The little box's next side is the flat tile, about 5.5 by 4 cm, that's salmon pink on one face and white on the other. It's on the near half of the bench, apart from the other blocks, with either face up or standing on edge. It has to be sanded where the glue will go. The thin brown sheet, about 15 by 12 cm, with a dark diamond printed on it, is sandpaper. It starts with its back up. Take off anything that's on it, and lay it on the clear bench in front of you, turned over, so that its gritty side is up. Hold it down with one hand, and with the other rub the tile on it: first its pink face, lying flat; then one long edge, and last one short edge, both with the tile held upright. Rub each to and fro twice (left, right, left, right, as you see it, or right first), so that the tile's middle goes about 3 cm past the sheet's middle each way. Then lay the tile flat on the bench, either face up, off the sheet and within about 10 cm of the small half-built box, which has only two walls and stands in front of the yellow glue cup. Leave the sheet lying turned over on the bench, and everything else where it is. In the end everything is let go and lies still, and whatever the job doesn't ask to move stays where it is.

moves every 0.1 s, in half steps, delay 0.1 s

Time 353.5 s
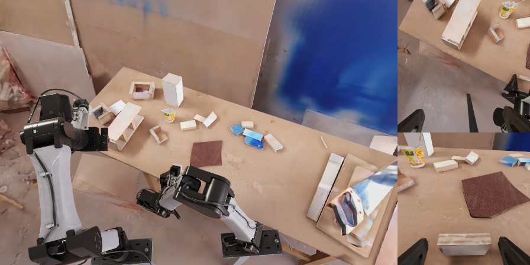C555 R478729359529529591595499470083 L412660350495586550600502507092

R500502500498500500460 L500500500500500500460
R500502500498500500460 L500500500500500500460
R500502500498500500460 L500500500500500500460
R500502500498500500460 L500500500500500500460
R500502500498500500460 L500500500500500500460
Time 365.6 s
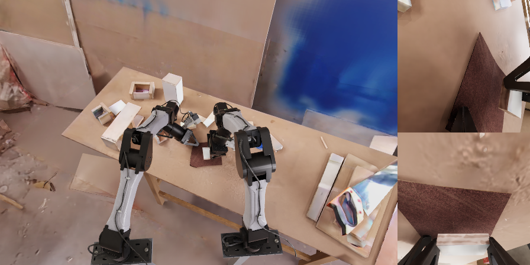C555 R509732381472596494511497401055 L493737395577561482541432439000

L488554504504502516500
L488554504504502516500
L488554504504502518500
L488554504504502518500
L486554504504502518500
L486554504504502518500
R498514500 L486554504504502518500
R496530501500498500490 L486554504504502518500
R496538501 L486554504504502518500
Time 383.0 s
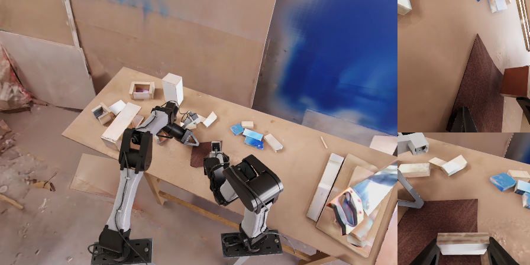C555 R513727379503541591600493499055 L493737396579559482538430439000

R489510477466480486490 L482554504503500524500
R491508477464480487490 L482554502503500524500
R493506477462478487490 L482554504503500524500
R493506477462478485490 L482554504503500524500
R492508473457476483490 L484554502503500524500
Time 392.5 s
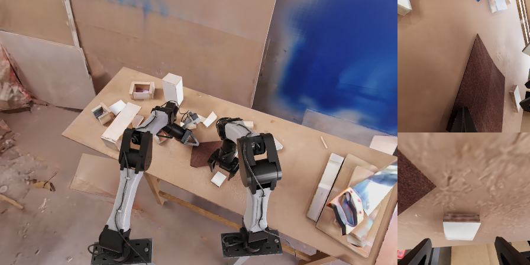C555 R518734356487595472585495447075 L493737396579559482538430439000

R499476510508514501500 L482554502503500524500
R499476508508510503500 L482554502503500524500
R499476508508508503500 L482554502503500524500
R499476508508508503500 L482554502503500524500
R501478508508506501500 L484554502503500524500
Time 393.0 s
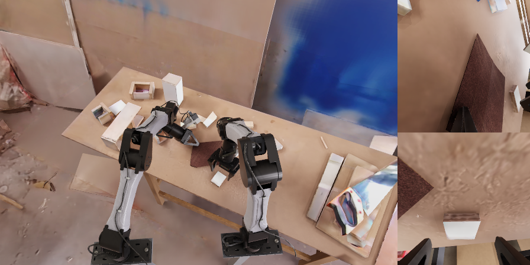C555 R518733356486595473582496443075 L493737396579559482538430439000

R501488504504504501500 L482554502503500524500
L482554502503500524500
L482554502503500524500
L482554502503500524500
L482554502503500524500
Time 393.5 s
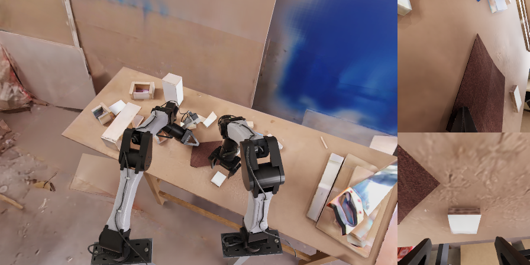C555 R518730357485596476581498441075 L493737396579559482538430439000

R502514500500502500500 L482554502503500524500
R502524500 L482554502503500524500
R502528502500504498500 L482554502503500524500
R501528506 L482554502503500524500
R499528506 L482554502503500524500
R501532504 L482554502503500524500
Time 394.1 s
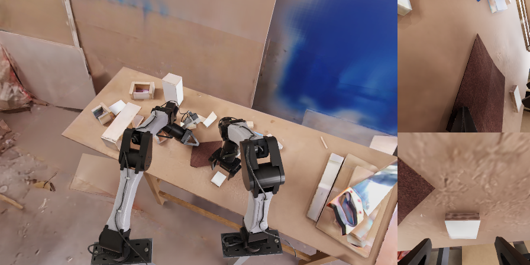C555 R518733357484596477580499439075 L493737396579559482538430439000

R500528502 L482554502503500524500
R500530502 L482554502503500524500
R502534500 L484554502503500524500
R502536498 L482554502503500524500
R502532498494500499500 L482554502503500524500
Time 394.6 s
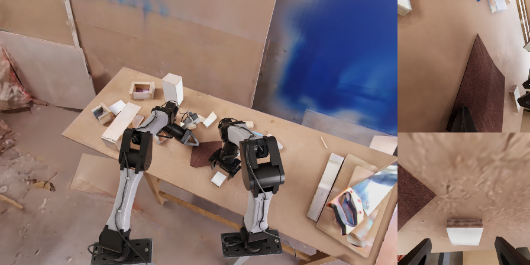C555 R518735357484596479579500439075 L493737396579559482538430439000

R502526500 L482554502503500524500
R502522500 L482554502503500524500
R502520498 L482554502503500524500
R501520496494500499500 L482554502503500524500
R501516496 L482554502503500524500
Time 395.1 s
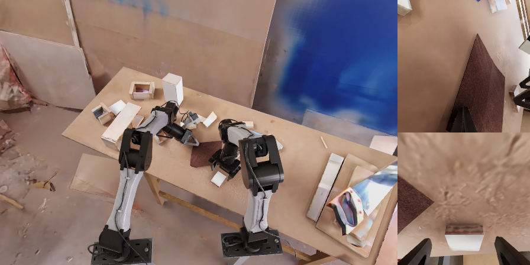C555 R518737358484596478579499439075 L493737396579559482538430439000

R500508498 L482554502503500524500
L482554502503500524500
L482554502503500524500
L482554502503500524500
R500500500500500500460 L482554502503500524500
R500500500500500500460 L482554502503500524500
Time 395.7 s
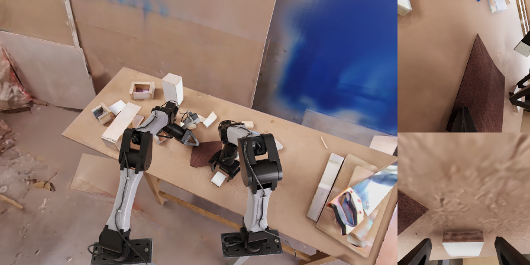C555 R518738357484596477579498439066 L493737396579559482538430439000

R500500500500500500460 L482554502503500524500
R500500500500500500460 L482554502503500524500
R500500500500500500460 L482554502503500524500
R500500500500500500460 L482554502503500524500
L482554502503500524500
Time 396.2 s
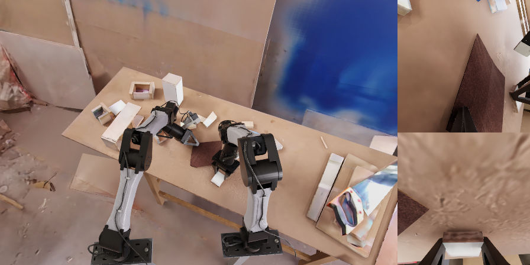C555 R518738357484596477579498439042 L493737396579559483538430439000

L482554502503500524500
L484554502503500524500
L482554502503500524500
R503480508507498495490 L482554502503500524500
R504458516515494492490 L482554502503500524500
R504444532530492486490 L482554502503500524500
R502432548546488482490 L482554502503500524500
R498424559560486478490 L482554502503500524500
R494428563564484477490 L482554502503500524500
R494440559564486477490 L482554502503500524500
R496446561564488477490 L482554502503500524500
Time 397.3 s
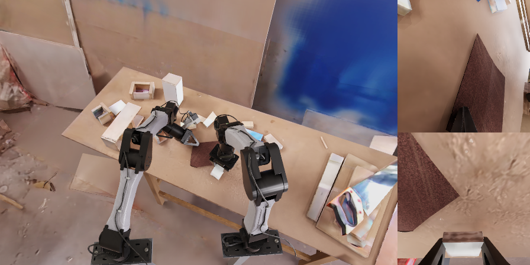C555 R517730363492600498583506445042 L493737396579559483538430439000

R492444564568488477490 L482554502503500524500
R491438568572488478490 L482554502503500524500
R487434570574490480490 L482554502503500524500
R485430573576490482490 L482554502503500524500
R483426573577490484490 L482554502503500524500
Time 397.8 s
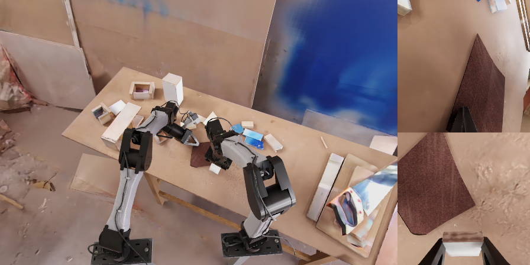C555 R515725369501596527589512455042 L493737396579559483538430439000

R481422573579490486490 L482554502503500524500
R477416574581490487490 L482554502503500524500
R473410572583488487490 L482554502503500524500
R471406568583488489490 L482554502503500524500
R472404564582488491490 L484554502503500524500
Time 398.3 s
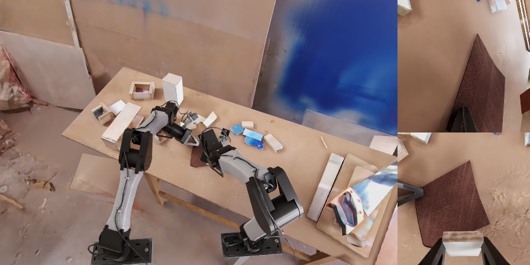C555 R511722374504583556593517468042 L493737396579559483538430439000

R473404558580490494490 L484554502503500524500
R473404554578490494490 L482554502503500524500
R472404548576490494490 L482554502503500524500
R474404546574490494490 L482554502503500524500
R477404543570492497490 L482554502503500524500
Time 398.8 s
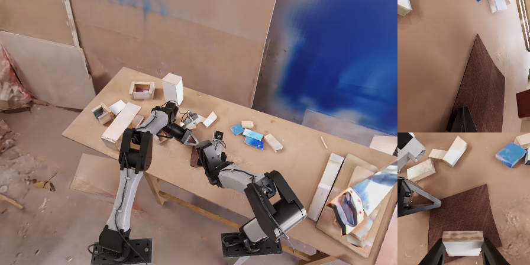C555 R507719378501563578597518484042 L493737396579559483538430439000

R479408539568492497490 L482554502503500524500
R480416535564494498490 L482554502503500524500
R482424531560494496490 L482554502503500524500
R483428526556496495490 L482554502503500524500
R485430524554496495490 L482554502503500524500
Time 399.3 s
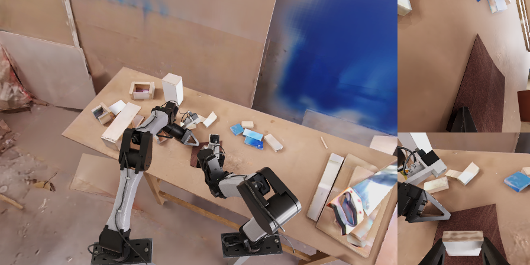C555 R505717381496543590599515497042 L493737396579559483538430439000

R488444520545496492490 L482554502503500524500
R494458515535498491490 L482554502503500524500
R496462513529500492490 L482554502503500524500
R497462510525500493490 L482554502503500524500
R499464508522502495490 L482554502503500524500
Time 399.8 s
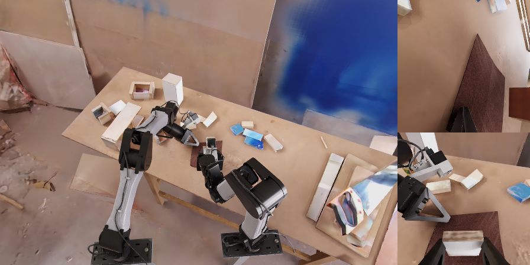C555 R504719381494534594600506504042 L493737396579559483538430439000

R499466506520502495490 L482554502503500524500
R499468506518504496490 L482554502503500524500
R499470506516504496490 L482554502503500524500
R501472506516504496490 L482554502503500524500
R499472506514504498490 L482554502503500524500
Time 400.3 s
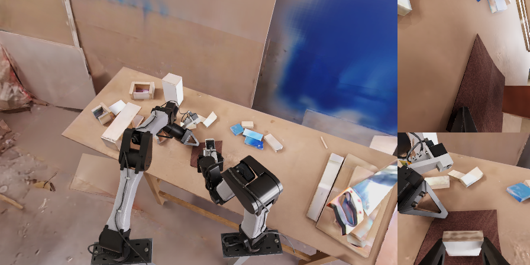C555 R505722381495535594600501505042 L493737396579559483538430439000

R499468506516504500490 L482554502503500524500
R497462508516504502490 L482554502503500524500
R497460508516504502490 L482554502503500524500
R497460510516504502490 L482554502503500524500
R497460510516504502490 L482554502503500524500
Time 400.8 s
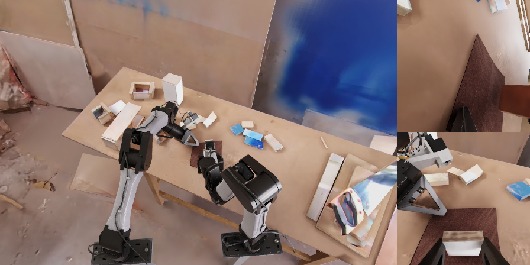C555 R505723381495536593600499506042 L493737396579559483538430439000

R497460508517504504490 L482554502503500524500
R497464508515504504490 L482554502503500524500
R497472506511502505490 L482554502503500524500
R499482504506502503490 L482554502503500524500
R499488504 L482554502503500524500
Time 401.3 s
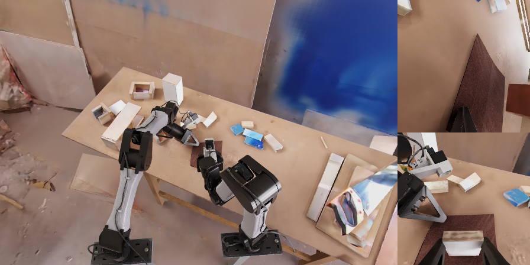C555 R505720381497530595600499504042 L493737396579559483538430439000

R498490502 L484554502503500524500
R496492503 L484554502503500524500
R496494503 L482554502503500524500
R498496502 L482554502503500524500
L482554502503500524500
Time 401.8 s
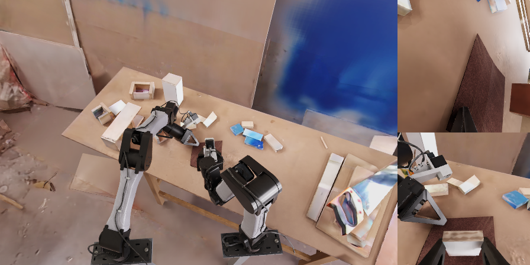C555 R505718382497529596600499503042 L493737396579559483538430439000

L482554502503500524500
L482554502503500524500
L482554502503500524500
L482554502503500524500
R498514500 L482554502503500524500
R498530500 L482554502503500524500
R498542500 L482554502503500524500
R500556498 L482554502503500524500
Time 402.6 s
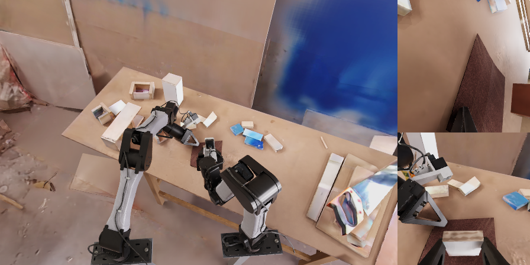C555 R505719382497528596600500503042 L493737396579559483538430439000

R500548498 L482554502503500524500
R500538498 L482554502503500524500
R500530498 L482554502503500524500
R499532496 L482554502503500524500
R489528493 L482554502503500524500
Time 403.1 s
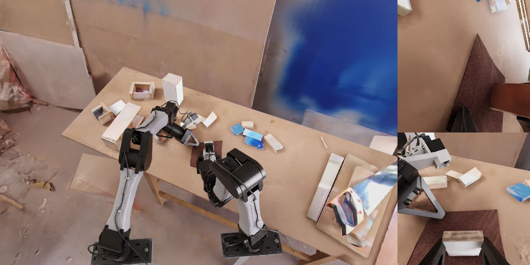C555 R504726382497529596600499503042 L493737396579559483538430439000

R477528493 L482554502503500524500
R456526490 L482554502503500524500
R444528487 L482554502503500524500
R454530486494502497490 L482554502503500524500
R472538488491506495490 L482554502503500524500
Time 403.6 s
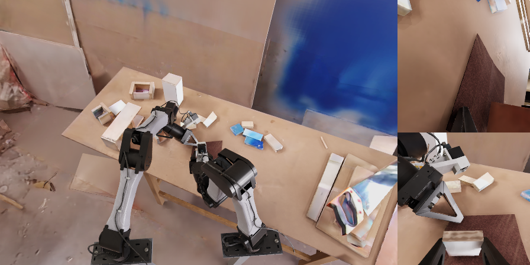C555 R495724382493524597600502507042 L493737396579559483538430439000

R513544490489508491490 L482554502503500524500
R539546493489508491490 L482554502503500524500
R572544497489508491490 L482554502503500524500
R596544497489506493490 L482554502503500524500
R588536496491502495490 L482554502503500524500
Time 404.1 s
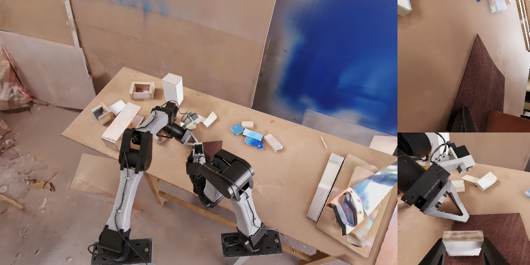C555 R496725382496525597600501504042 L493737396579559483538430439000

R578528498494496497490 L482554502503500524500
R574526494493492495490 L482554502503500524500
R564526494493492495490 L482554502503500524500
R553526491491492495490 L482554502503500524500
R537528489491488495490 L482554502503500524500
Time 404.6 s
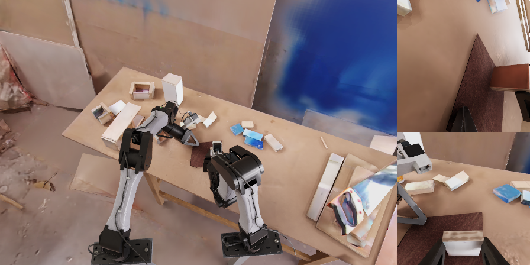C555 R513726384501525597600501499042 L493737396579559483538430439000

R510526487492488497490 L482554502503500524500
R488526483492490497490 L482554502503500524500
R449526479492492497490 L484554502503500524500
R422526476492492497490 L484554502503500524500
R433528481492496497490 L482554502503500524500
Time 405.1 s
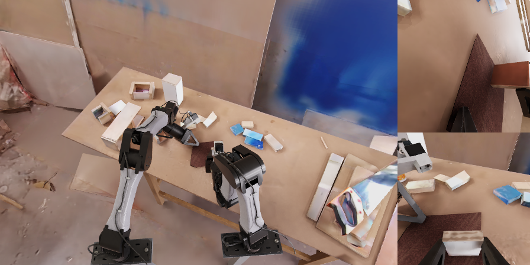C555 R511726384496525597600501504042 L493737396579559483538430439000

R446530485492506497490 L482554502503500524500
R452534486489510495490 L482554502503500524500
R458536487489510495490 L482554502503500524500
R470540486487510494490 L482554502503500524500
R488544487487512492490 L482554502503500524500
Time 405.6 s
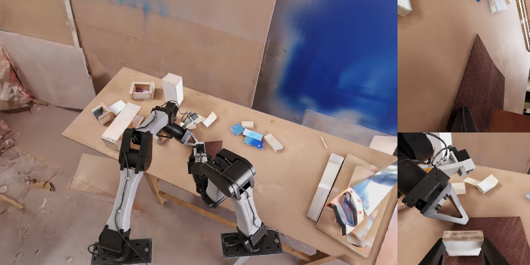C555 R493724382491523597600503509042 L493737396579559483538430439000

R515546490487510492490 L482554502503500524500
R535544491489508491490 L482554502503500524500
R572544497489506491490 L482554502503500524500
R596544497489506491490 L482554502503500524500
R588538496491502493490 L482554502503500524500
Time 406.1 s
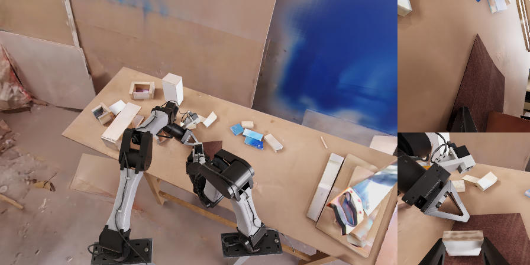C555 R496725382496525597600502504042 L493737396579559483538430439000

R578528496494496497490 L482554502503500524500
R576526494493492495490 L482554502503500524500
R566526493491492495490 L482554502503500524500
R553526491491492495490 L482554502503500524500
R537526489491488495490 L482554502503500524500
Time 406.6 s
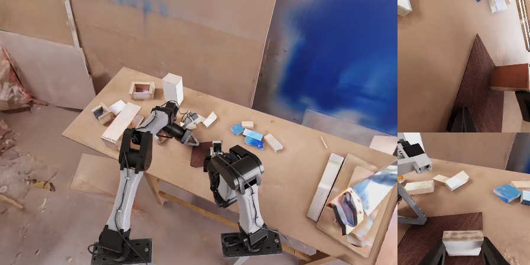C555 R513726384501525597600501499042 L493737396579559483538430439000

R516526486491490495490 L482554502503500524500
R500526484491492495490 L482554502503500524500
R473522481492492497490 L482554502503500524500
R461520479492492497490 L482554502503500524500
R469524478485496494490 L482554502503500524500
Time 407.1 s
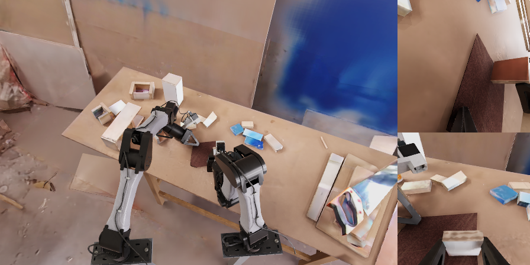C555 R514726384498525597600501502042 L493737396579559483538430439000

R491530481477502491490 L482554502503500524500
R512530480470508490490 L482532502503500524500
R519530477464512489490 L482512502503500524500
R514518480467514494490 L482484500503500524500
R508510483469514496490 L480458503505500524500
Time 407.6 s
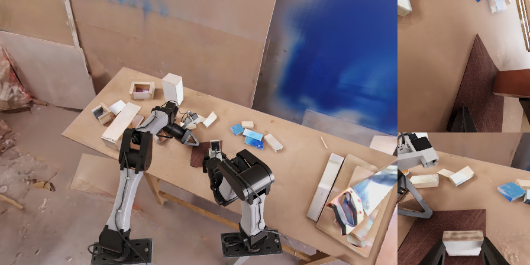C555 R510725383498533594600498503042 L493737396579559483538431439000

R504516485470516500490 L464438491505494524500
R504524485468516500490 L451418478507488523500
R506530483470516502490 L446410473507484519500
R506528483472516502490 L439396482514478514500
R504524485472516504490 L438394490519474510500
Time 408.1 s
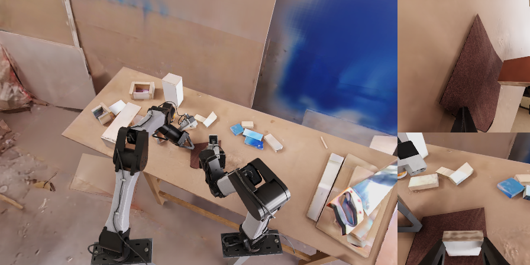C555 R508722383503543590600501496042 L487734390572567483548434442000

R500518488474516505490 L433398483519470510500
R505516489480514503490 L453414496519476508500
R504518487478514505490 L453416496519476508500
R502518488476516505490 L449418493519474508500
R497512490477516507490 L436416476517470508500
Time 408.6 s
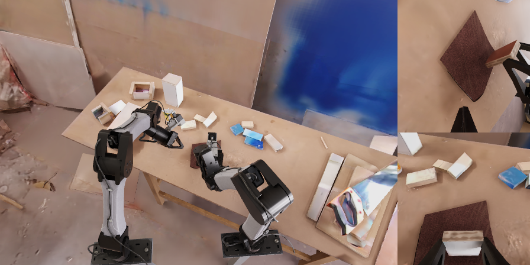C555 R507722383506553585599505490042 L476725384570571496558439446000

R498510488482514504490 L448418491517476506500
R500516486478516505490 L449414495519476506500
R500518486474518505490 L448420489517474508500
R495514491473520510490 L436420470515470510500
R500520488476516505490 L449424480515476508500
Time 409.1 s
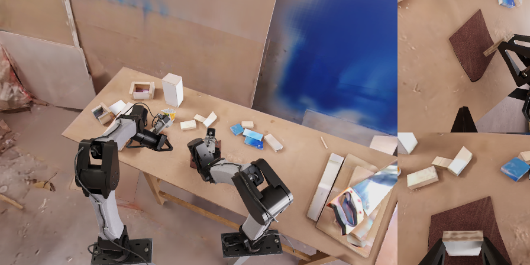C555 R504720384508560579598510482042 L465717377567573508567443452000

R499534480473516506490 L448422485517476508500
R497544478466516504490 L445428479515474508500
R488542483463518509490 L433428464511470509500
R490544483467512506490 L447430477513476508500
R491550477463514507490 L448428475513476508500
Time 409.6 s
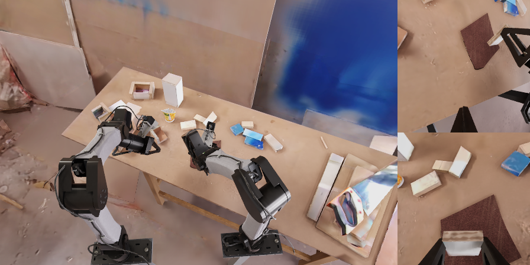C555 R501716386510567574595516472042 L454709372563575521575449459000

R489554475461516507490 L445434465509476509500
R481550480459518511490 L433434450507470509500
R489548477465514509490 L446440461505476507500
R488550473461516509490 L448440456505476507500
R486552474457518510490 L447442452503474508500
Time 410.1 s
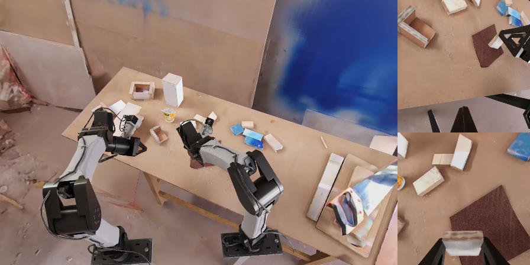C555 R497716387509576565590521462042 L443700368556575534582454466000

R481550480457520512490 L438440446503472510500
R479552481451524514490 L443436447505474509500
R479554477446528517490 L449442448505476507500
R477558477440532518490 L468460460503484506500
R478560473438532518490 L486470470503490506500
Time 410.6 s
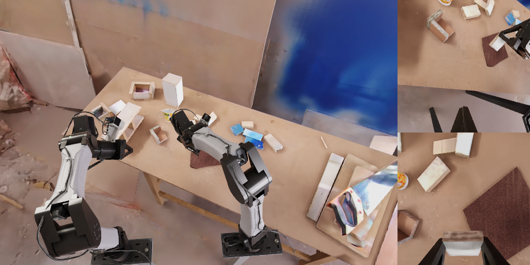C555 R489716390504586551583526450042 L432693361548576544588457478000

R486564468434534519490 L499478476503496506500
R491564463432534517490 L501478480
R491564459430536517490 L500476482503498506500
R488562457428534518490 L500474484505498505500
R486564455428534518490 L500476488504498503500
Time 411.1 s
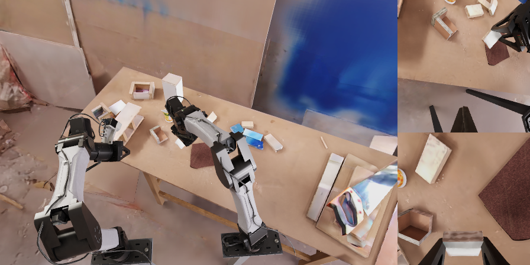C555 R480718393495595529569525431042 L431692359547577544588458480000

R486562453425534516490 L499482494
R488562453425536516490 L500490498
R488562453425536514490 L498496502
R493566463431534513490 L499494504
R496566470439532510490 L499494506
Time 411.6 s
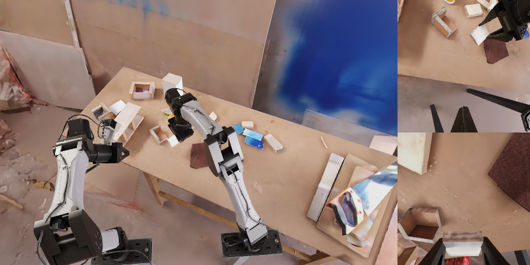C555 R473721395483598506553514416042 L431690357546577545589459480000

R502564471446528505490 L499494506
R507558473456522502490 L499494506
R510552472462516499490 L499494504
R515550474467514498490 L501496504
R515550478469512498490
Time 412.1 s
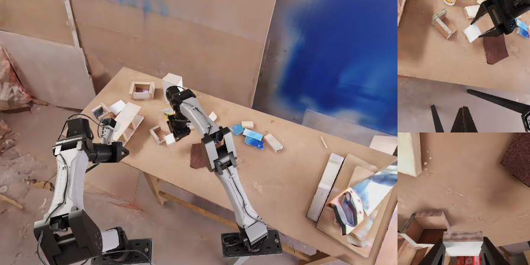C555 R469724398476597498543509410042 L431690357545577546589459480000

R517554480469512496490
R516556484471512498490
R517558480471512496490
R520558471469510496490
R520554471471508496490
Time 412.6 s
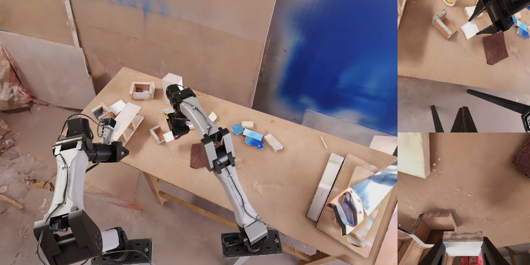C555 R468725401474597499541510409042 L431689358545577546589459480000

R522554469471508496490
R522554469471508494490
R522554469471508494490
R522554469471506494490
R520548471473506495490
R513528476481504496490
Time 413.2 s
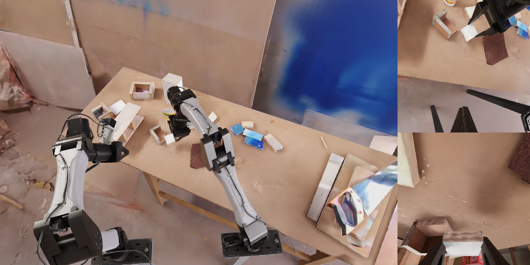C555 R469729399475597493539503408042 L431689358545577546589459480000

R506506485492502499490
R499494490
R499496494
R499494496
R498492498
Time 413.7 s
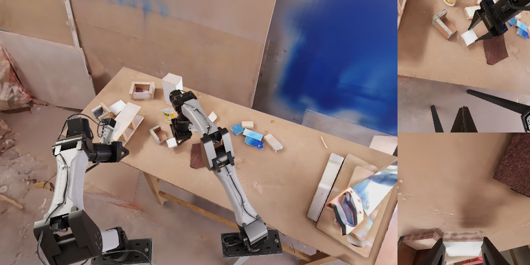C555 R471733397476596487537497407042 L431689358545577546589459480000

R498490500
R498488500
R498488502
R497484506
R497482506
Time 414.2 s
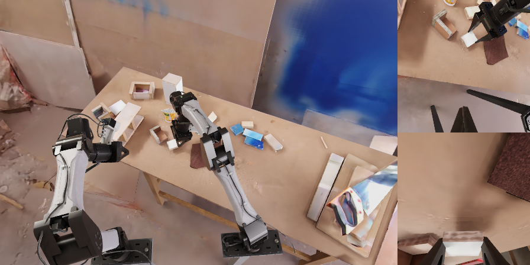C555 R471734396477596485537495407042 L431689358545577546589459480000

R497482506
R497484506
R499490506
R499498504
R499504504
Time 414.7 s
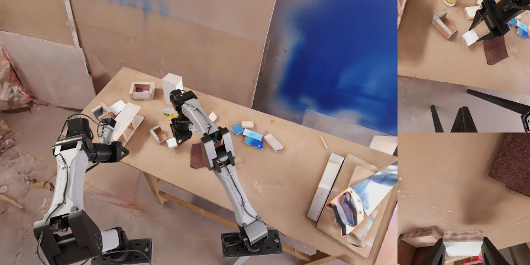C555 R471731397476596487537497407042 L431689358545577546589459480000

R499504504
R501504504
R501514504
R501524504
R500528502
R500524502
R499518504
